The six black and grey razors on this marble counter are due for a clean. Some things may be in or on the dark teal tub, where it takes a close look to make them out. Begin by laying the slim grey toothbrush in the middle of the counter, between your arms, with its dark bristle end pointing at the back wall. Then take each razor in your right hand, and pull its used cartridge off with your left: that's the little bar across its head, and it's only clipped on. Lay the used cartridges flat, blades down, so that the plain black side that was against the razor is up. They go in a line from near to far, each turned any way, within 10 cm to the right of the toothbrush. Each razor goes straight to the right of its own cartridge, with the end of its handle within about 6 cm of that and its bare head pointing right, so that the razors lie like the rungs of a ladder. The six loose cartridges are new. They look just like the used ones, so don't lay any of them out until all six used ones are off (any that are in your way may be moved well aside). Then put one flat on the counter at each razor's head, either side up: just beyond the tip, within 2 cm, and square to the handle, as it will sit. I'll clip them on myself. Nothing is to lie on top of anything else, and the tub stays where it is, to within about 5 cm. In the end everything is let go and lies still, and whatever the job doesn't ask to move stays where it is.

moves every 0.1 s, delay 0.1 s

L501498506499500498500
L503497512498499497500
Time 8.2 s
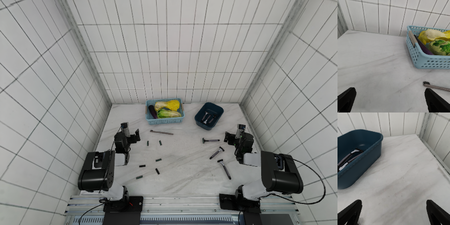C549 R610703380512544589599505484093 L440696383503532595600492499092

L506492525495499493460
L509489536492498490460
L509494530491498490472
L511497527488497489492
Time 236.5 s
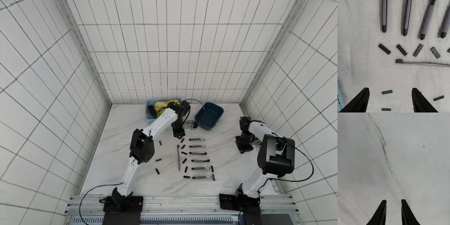C549 R617713351513598488503487401022 L516692371515599500504500400057

L463490515504503495500
L464493514505502495500
L464495513505502495500
L464497511505502495500
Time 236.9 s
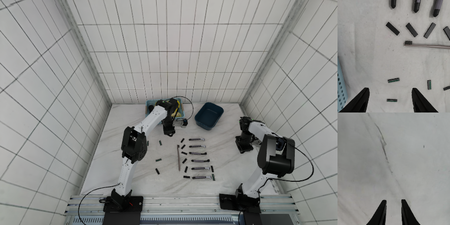C549 R617713351513598488503487401022 L502693375515599500505500400057

L464499510506502495500
L465501509506502495500
L466503506506503495500
L466505504506503495500
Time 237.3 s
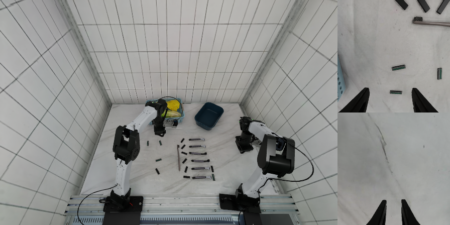C549 R617713351513598488503487401022 L490697377516599501505500400057

L466506502506503495500
L467508499507502495500
L468508498508502495500
L471508497508502496500
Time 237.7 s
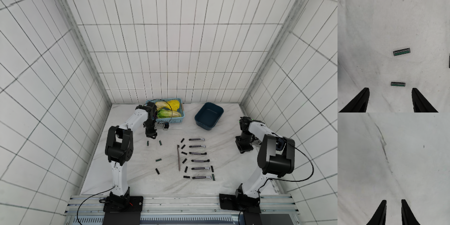C549 R617713351513598488503487401022 L475704375517599501505500400057

L482502501508502496500
L487501501507502496500
L489500499506502496500
L489500496505502496500
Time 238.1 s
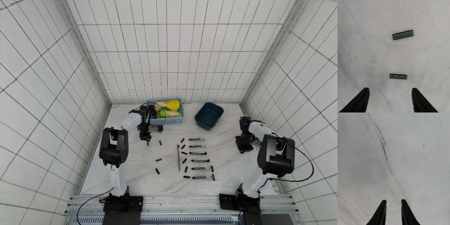C549 R617713351513598488503487401022 L468708374518598504504503400057

L489499496505501497500
L491498497505501497500
L495496498505501497500
L496496498505501497500
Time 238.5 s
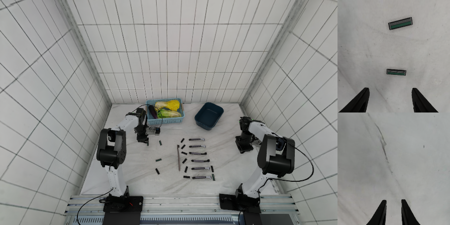C549 R617713351513598488503487401022 L464710373518598505504504400057

L496496497504500497500
L496496496504500497500
L495496496504500497500
L497495497504500497500
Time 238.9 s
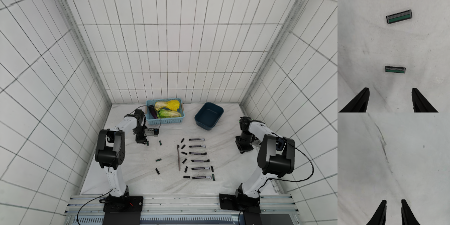C549 R617713351513598488503487401022 L462711372519598506504505400057

L499493499503500497500
L501492500503500497500
L502492500503500497500
L502492500503500497500
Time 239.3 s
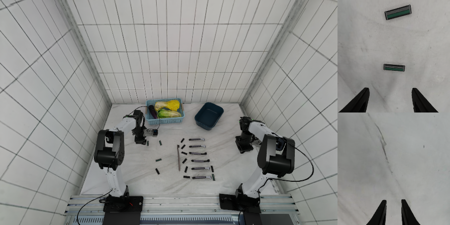C549 R617713351513598488503487401022 L462712371519598506504505400057

L502492500503500497500
L502493499502500498500
L502496499
hold
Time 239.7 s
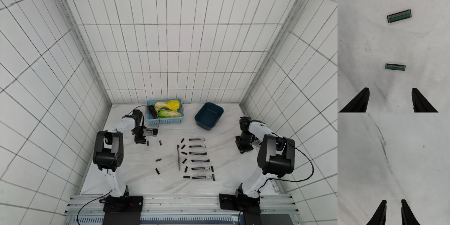C549 R617713351513598488503487401022 L462709372521597509504508400057

L500502498
L500502499
hold
hold
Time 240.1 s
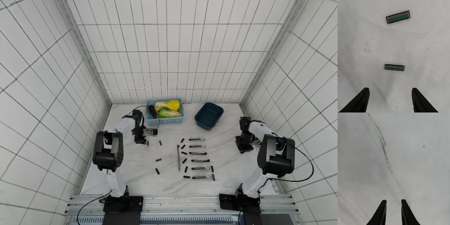C549 R617713351513598488503487401022 L462710371521597508504507400057

hold
L502504500499501500500
L503507500497501501500
L506515500495502501500
L507521501493502501500
L507520501493502501500
L507518501494502501500
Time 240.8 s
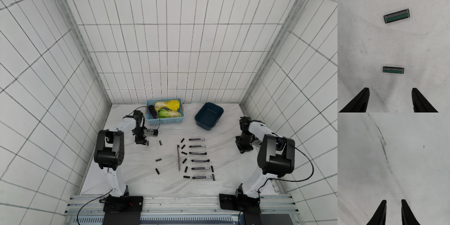C549 R617713351513598488503487401022 L463714371521598504503503400057

L507514501495501501500
L507514501495501501500
L506513501495501501500
L504513500496501501500
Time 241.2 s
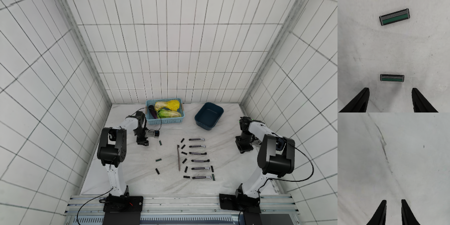C549 R617713351513598488503487401022 L464717371521598501501500400057

L503513501496500501500
L503513500497500501500
L503513501
L503512501
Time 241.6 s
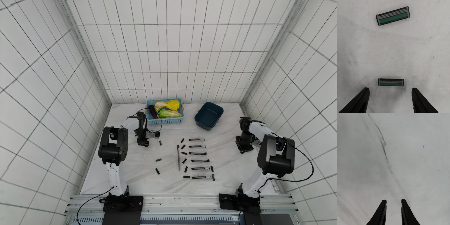C549 R617713351513598488503487401022 L465718371520598499501499400057

L503511501
L502511499
L502511498497500501500
L502510498497500501500
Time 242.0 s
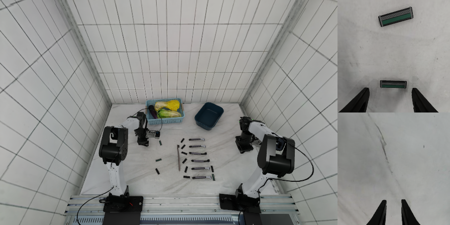C549 R617713351513598488503487401022 L465719372521598500501500400057

L502510498497500501500
L502510497497500501500
L501508498
L500504500
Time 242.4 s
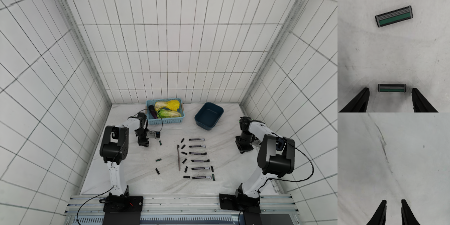C549 R617713351513598488503487401022 L465721371520598498500498400057

hold
hold
L499501501499499500460
L499501501499499500460
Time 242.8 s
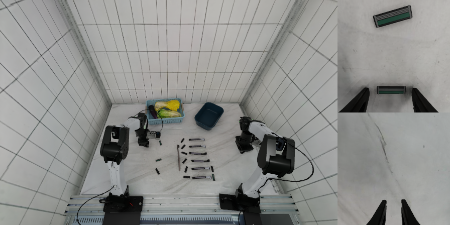C549 R617713351513598488503487401022 L466721372520598499500498400040

L499501499499499500461
L499501498499499500464
L499501498499499500464
L499501498499500501464
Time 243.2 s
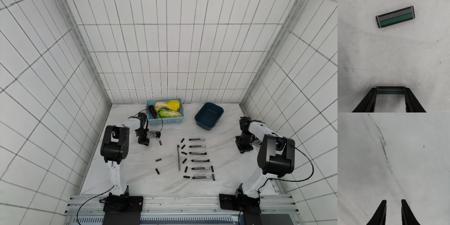C549 R617713351513598488503487401022 L466721372520598498501498400038

L499497499500500500490
L500493499501500500490
L506484504502500500490
L513475508503500500490
L528463514504500500490
L540456519504501500490
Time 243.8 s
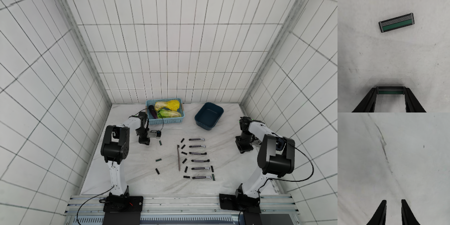C549 R617713351513598488503487401022 L468718373520598499501499400038

L543459515
L540467508
L534476501497498501490
L521484498497498502490
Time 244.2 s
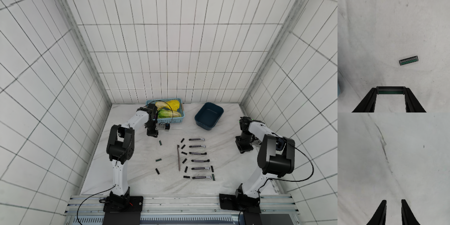C549 R617713351513598488503487401022 L484706380522598503498503400038

L523483498
L527481497
L536477499500499501490
L528481498
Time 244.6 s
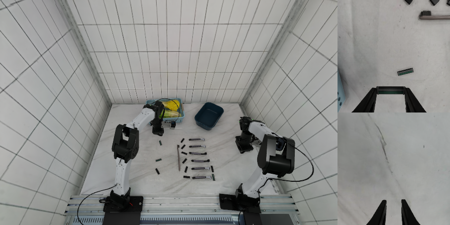C549 R617713351513598488503487401022 L492702380521598502499502400038

L528484495500499500490
L528486492
L536484493500499500490
L529486495
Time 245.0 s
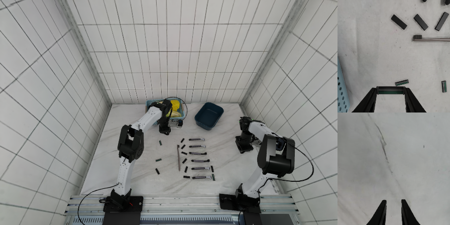C549 R617713351513598488503487401022 L504697378522598501498501400038

L530488492
L530490489500499500490
L536490489
L529491491
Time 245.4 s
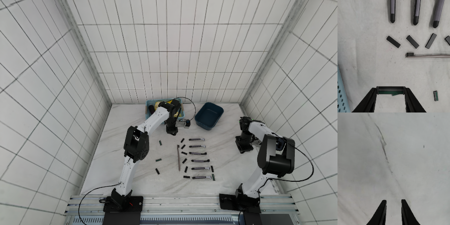C549 R617713351513598488503487401022 L515695375522598500498501400038

L530493489
L530496487500499500490
L536497487
L528497490
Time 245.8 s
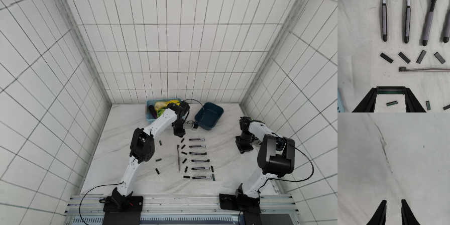C549 R617713351513598488503487401022 L526695371522597499497500400038

L529499486501500499490
L529500485
L535501485
L529500490502499498490
